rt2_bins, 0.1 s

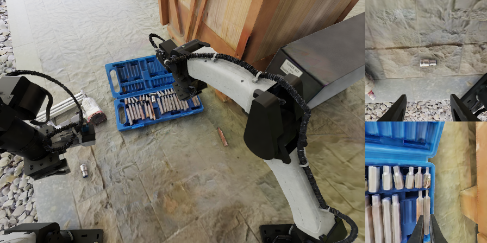R 462 -51 57, 38 -23 -90, 27 -90 35, 8. L 192 309 113, 0 -2 -100, -90 -44 1, 58. Camera 45 4 561, 50 -2 -86, -2 -100 1

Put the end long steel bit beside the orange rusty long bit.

0 126 125 125 127 130 127 235 128 128 128 128 128 128 97
